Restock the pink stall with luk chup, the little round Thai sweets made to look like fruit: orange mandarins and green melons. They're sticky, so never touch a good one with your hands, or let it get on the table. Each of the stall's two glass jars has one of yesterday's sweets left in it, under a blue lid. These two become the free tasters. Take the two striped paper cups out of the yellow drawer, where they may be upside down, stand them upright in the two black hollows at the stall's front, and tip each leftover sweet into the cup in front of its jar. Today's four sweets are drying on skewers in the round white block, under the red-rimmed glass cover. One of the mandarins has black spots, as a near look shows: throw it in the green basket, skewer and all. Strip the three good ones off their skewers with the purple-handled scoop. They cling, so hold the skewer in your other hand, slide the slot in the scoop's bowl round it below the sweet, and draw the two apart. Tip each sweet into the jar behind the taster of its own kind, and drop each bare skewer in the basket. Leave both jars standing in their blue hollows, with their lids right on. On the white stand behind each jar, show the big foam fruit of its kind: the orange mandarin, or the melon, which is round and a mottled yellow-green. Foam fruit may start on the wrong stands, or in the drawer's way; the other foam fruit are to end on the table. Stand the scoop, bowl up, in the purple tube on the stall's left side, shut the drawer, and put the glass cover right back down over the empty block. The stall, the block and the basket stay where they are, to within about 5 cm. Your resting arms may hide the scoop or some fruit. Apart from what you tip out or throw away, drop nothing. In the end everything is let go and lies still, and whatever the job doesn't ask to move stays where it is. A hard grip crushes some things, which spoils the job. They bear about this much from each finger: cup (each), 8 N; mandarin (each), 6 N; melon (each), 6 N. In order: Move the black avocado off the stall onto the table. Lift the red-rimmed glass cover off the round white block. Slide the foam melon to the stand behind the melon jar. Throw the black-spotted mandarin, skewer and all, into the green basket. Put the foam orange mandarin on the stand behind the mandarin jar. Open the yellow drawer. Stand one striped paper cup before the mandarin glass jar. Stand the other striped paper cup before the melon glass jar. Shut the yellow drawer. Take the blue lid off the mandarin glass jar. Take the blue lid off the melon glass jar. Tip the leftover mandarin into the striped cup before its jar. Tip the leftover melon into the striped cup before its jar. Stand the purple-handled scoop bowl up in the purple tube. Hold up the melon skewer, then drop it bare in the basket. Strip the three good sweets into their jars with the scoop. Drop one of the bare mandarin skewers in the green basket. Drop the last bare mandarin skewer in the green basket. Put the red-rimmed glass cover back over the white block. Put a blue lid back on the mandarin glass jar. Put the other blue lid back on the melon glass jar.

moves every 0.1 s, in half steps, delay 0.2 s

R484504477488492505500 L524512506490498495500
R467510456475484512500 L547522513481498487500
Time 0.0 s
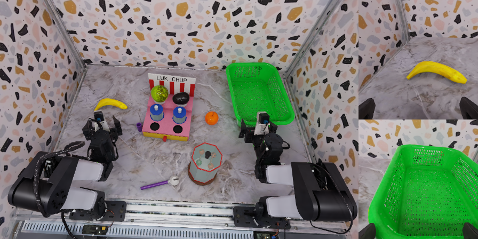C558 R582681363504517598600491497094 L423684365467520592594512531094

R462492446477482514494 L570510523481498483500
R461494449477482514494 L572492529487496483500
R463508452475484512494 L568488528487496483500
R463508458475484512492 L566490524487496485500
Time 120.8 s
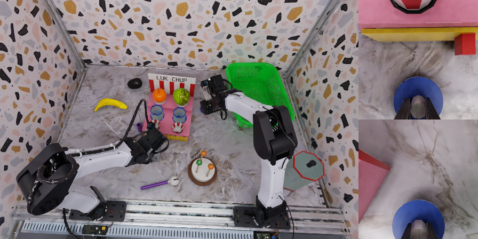C558 R536703392484588544593499536015 L474706338506590543599500486016

R508516495
R510516495
R510516495
R508514495
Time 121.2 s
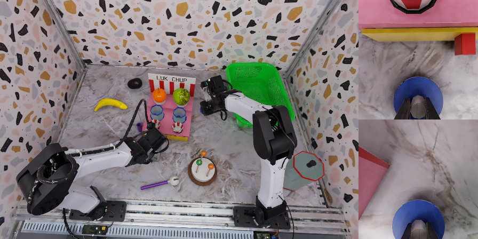C558 R537704391484588544593499536015 L474706338506590543599500486016

R506508498
hold
hold
hold
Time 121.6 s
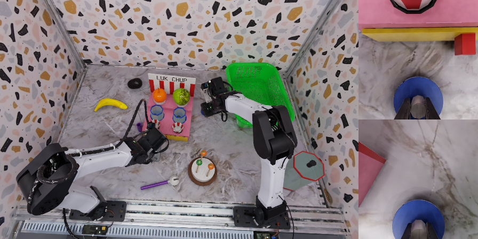C558 R538706391485589543593498537015 L474706338506590543599500486016

hold
hold
L500500500500500502521
L500500500500500502521
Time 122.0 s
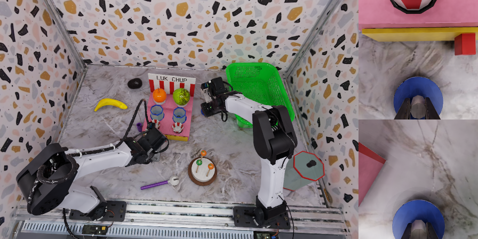C558 R538706391485589543593498537015 L474706338506590543599500486016

L500500500500498500514
hold
hold
hold
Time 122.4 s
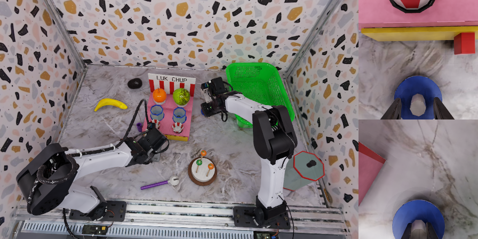C558 R538706391485589543593498537015 L474706337506590543599501485035

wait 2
L498480502
L498460504
L506440530512504497505
L516426553524510494505
L515434573534512494513
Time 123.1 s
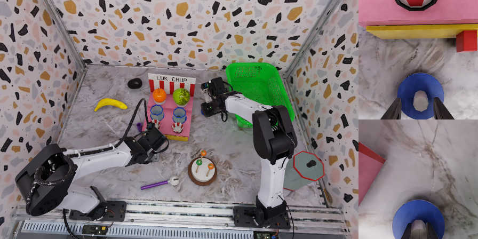C558 R538706391485589543593498537015 L474704337505590543599501486036

L512440587540510493511
L516446587540510491506
L518442593543510489510
L518440597545510489510
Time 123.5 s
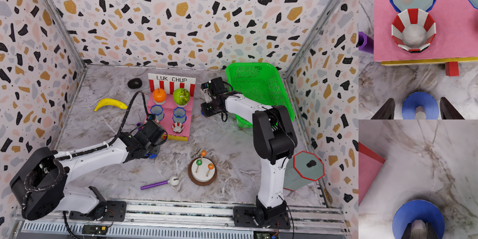C558 R538706391485589543593498537015 L475696346509584554598501483050

L516444591545510489506
L518442595547512491509
L519440601551514491509
L518464597544510491508
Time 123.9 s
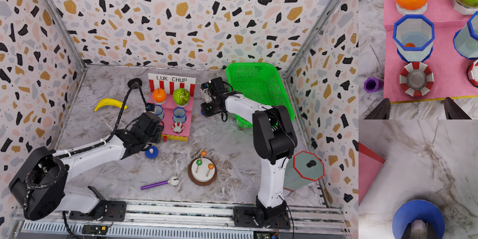C558 R538706391485589543593498537015 L476689358515571569598499480062

L518486585534508492500
L520496555522510493500
L519506543514508493500
L518506535510508493500
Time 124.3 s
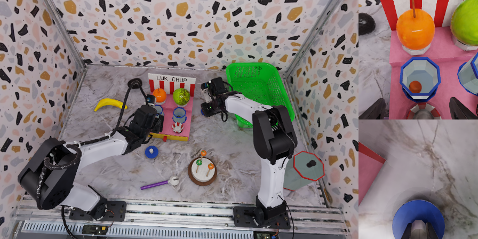C558 R538706391485589543593498537015 L477686371517559579598501478071

L516516535506506496500
L514514531504506496500
L516500529506506496500
L516490529508506493500
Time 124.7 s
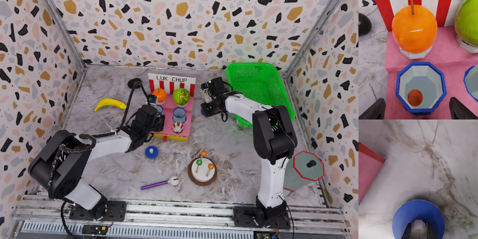C558 R538706391485589543593498537015 L478691374517559579597502478071

L518488531508506493500
L516492531508506493500
L516496529506506496500
L514498529506506496500
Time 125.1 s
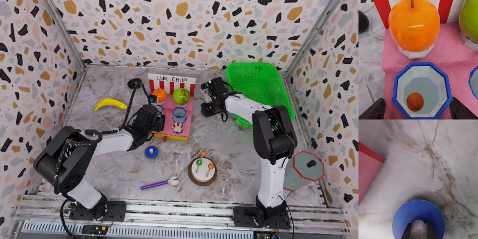C558 R538706391485589543593498537015 L478693376517559579597502478071

L514492527506506496500
L514488523508506493500
L513484519508506493500
L513484519508506493500
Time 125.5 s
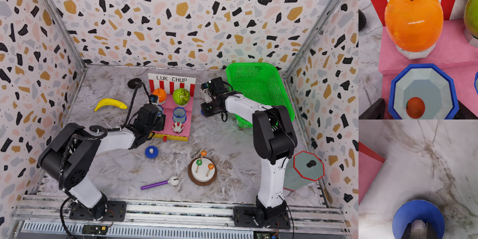C558 R538706391485589543593498537015 L478695377516560578597503477071

L513484517508504493500
L513484517508504493500
L511486515506504496500
L509490511504504498500
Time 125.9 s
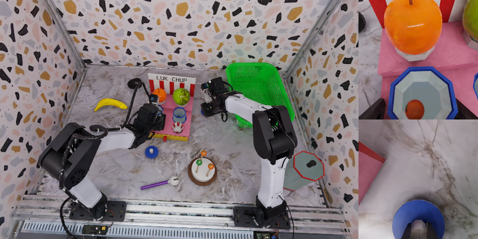C558 R538706391485589543593498537015 L479695378517559579597502477071

L504494506
hold
hold
hold
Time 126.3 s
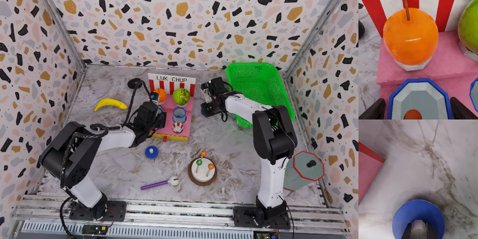C558 R538706391485589543593498537015 L480693380519557580597501476071

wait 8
L500502498500500500494
L500502498500500500494
L500502498500500500488
L500502500500500500488
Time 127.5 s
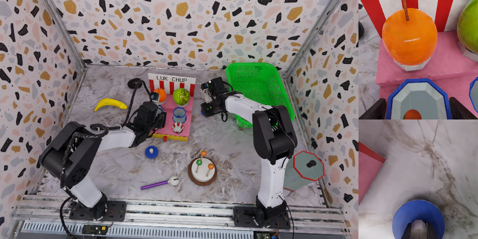C558 R538706391485589543593498537015 L480693380520557580597501475068

L500502498500500500488
L500502500500500500488
L500502498500500500488
L500502498500500500494
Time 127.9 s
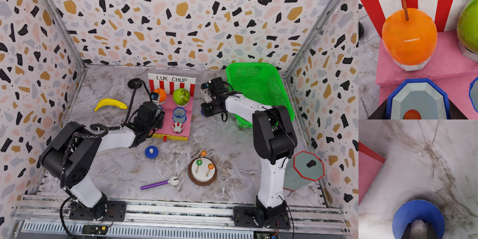C558 R538706391485589543593498537015 L480693380520557580597501475055

L500502500500500500494
L500502500500500500494
L500502498500500500504
hold
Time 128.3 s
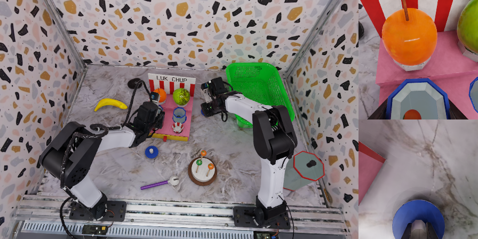C558 R538706391485589543593498537015 L480693380520557580597501475055

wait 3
L498500494496500502500
L493496490492500505500
L493472488490500505500
L491450487490500505500
L491434483488498503500
L491424483488496499500
L496434476479492491500
L500450468469490488500
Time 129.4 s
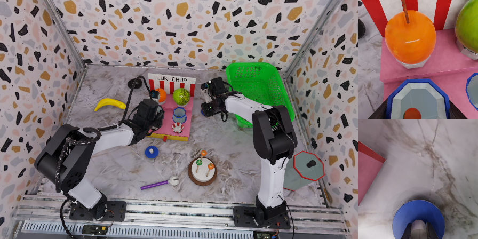C558 R538706391485589543593498537015 L479689378518562576597503475054

L499458458459488485500
L499458450453486483500
L500452446451486481500
L498452440447484479500
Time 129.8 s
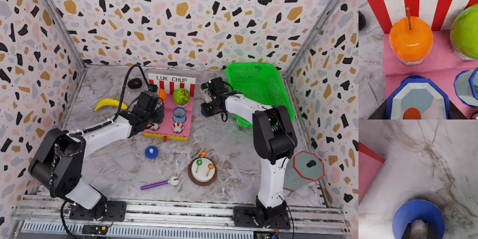C558 R538706391485589543593498537015 L480683375518571567598495479054

L496458440447484479500
L496468440445484480500
L498482442445484482500
L500494442443486482500
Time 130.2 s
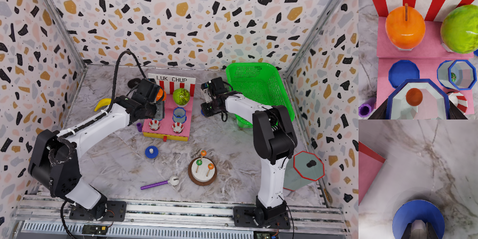C558 R538706391485589543593498537015 L482677371522581554597483486054

L502504442443486482500
L502506444443486480500
L504510446445486480500
L507512447445488480500
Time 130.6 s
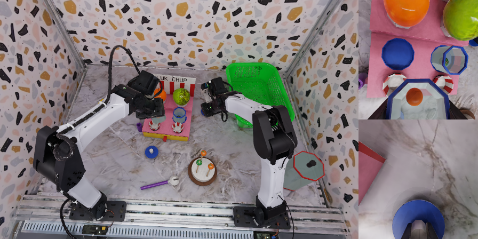C558 R538706391485589543593498537015 L482675365528591532596471500054

L508516445445488480500
L508518445445488480500
L506518445445488480500
L507514447447490479500
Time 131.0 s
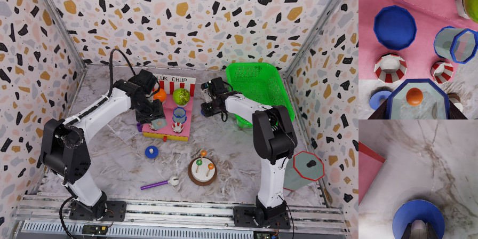C558 R538706391485589543593498537015 L483680360535593511592464514054

L505504458459492485500
L504494466463496484500
L502486472463500484500
L499484480461500483500
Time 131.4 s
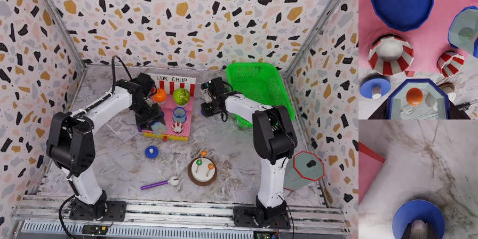C558 R538706391485589543593498537015 L484685355541591493589462526054

L497484482459502481500
L497482478459502481500
L497480478461502481500
L499478478465502484500
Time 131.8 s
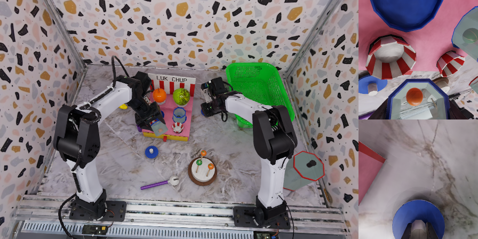C558 R538706391485589543593498537015 L483686356547586483586460533054

L499476478469500486500
L498476476471502488500
L498474476473502488500
L498474476473502488500
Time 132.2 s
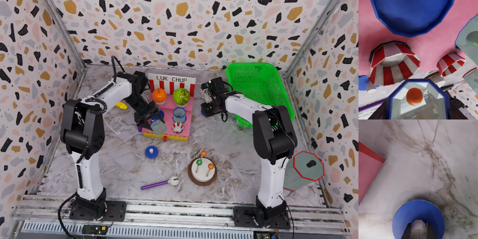C558 R538706391485589543593498537015 L483687358553580471583459538054

L498474476471500488500
L498474476471500488500
L499474478471500488500
L498472476469500488500
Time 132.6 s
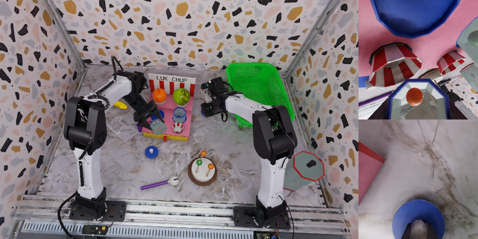C558 R538706391485589543593498537015 L482687358556576466581458540054

L500472476469500488500
L501472480471500488500
L501474482473498488500
L499474482477498489500
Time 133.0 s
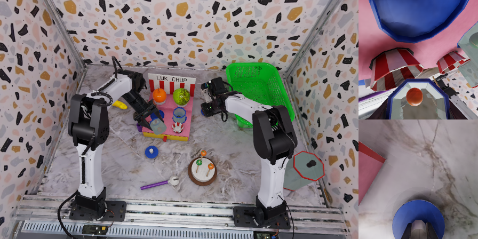C558 R538706391485589543593498537015 L482688359558571460580458543054

L499474480480498493500
L499474478482498495500
L501474478484498497500
L501474478484498497500
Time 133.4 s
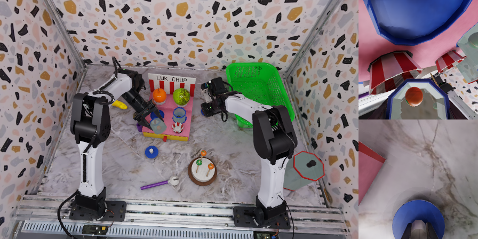C558 R538706391485589543593498537015 L482688360561567458579457545054

L501474478484498497500
L499476480484498497500
L499480482486498497500
L497488484488498499500
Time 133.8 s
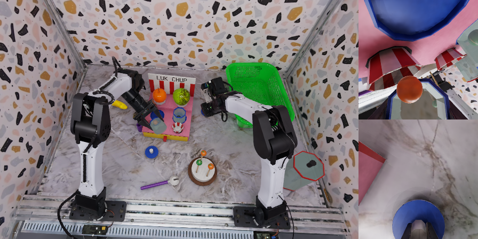C558 R538706391485589543593498537015 L482686359561566456578457546054

L497494488492500501500
L497498492
L500502498
L500502500
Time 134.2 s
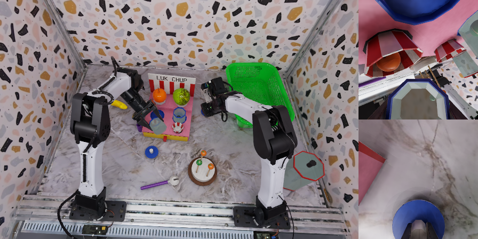C558 R538706391485589543593498537015 L482684357562563454577459548054

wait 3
L500498504508500505500
L501494508515500511500
L503492510529498518500
L503488512544498523500
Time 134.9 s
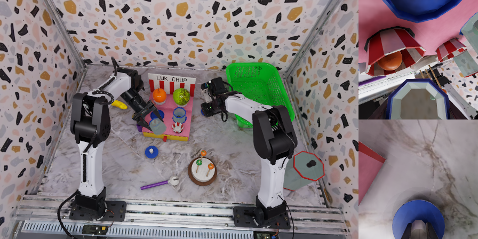C558 R538706391485589543593498537015 L482684357562563453577460549054

L505478508554498528500
L504474506558498530500
L503480510560496530500
L499490512558494530500
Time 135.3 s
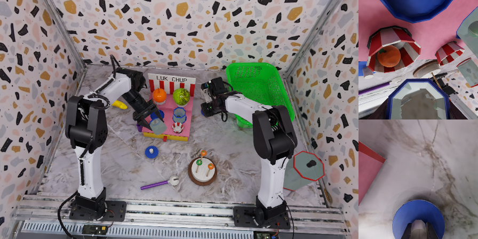C558 R538706391485589543593498537015 L482684357557572461580460544054

L495492520560496528500
L496488528562498526500
L493480545564502524500
L492474557566506522500
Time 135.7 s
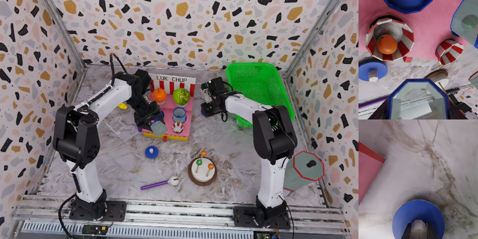C558 R538706391485589543593498537015 L483681354545587481587462532054

L490470567567506520500
L491468569569508519500
L491464569571510517500
L495458573573510517500
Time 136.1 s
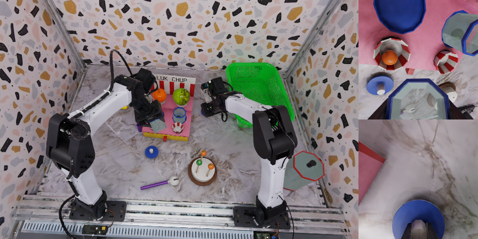C558 R538706391485589543593498537015 L482680357535594500592465520054

L495456576575510517500
L497454580577510515500
L497456580577508515500
L497452582579508515500
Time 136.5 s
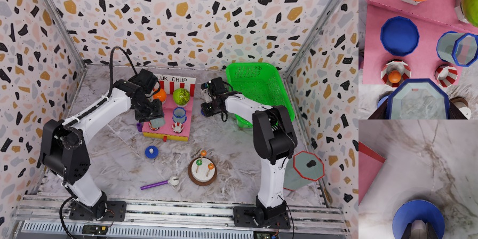C558 R538706391485589543593498537015 L481679363529594520595470505054

L501450582579508513500
L504446584581508511500
L504444584583508511500
L504440584585506510500
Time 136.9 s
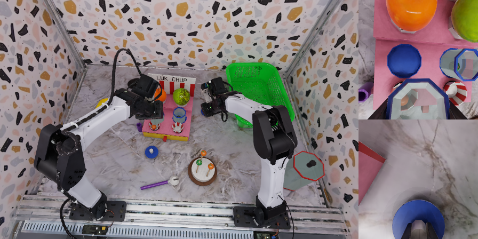C558 R538706391485589543593498537015 L480680369523588540597478491054

L503438580585506508500
L503436578583506507500
L499434572576502505500
L499434568570500501500
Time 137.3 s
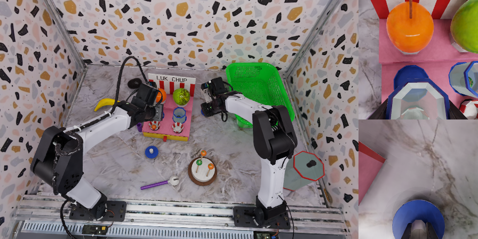C558 R538706391485589543593498537015 L479684375521578559597490479054

L504442554560498498500
L509454542548496495500
L508458534540494493500
L508466530532492494500
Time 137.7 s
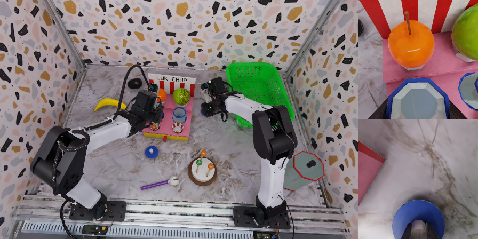C558 R538706391485589543593498537015 L479685379521568570596498473054

L506472524526492494500
L505478520524492494500
L501480516522492497500
L501480516520492497500
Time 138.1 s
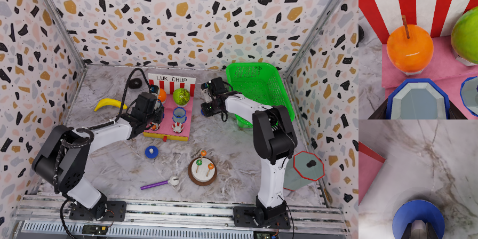C558 R538706391485589543593498537015 L480686380522564574596500472054

L503480516520492497500
L503478518520492495500
L501476518522492495500
L501470518522492495500
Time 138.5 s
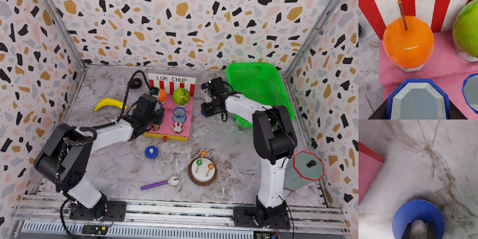C558 R538706391485589543593498537015 L480689379521565573596501472054

L501466520522492495500
L501462522522492495500
L501462522522492495500
L501462522522492495500
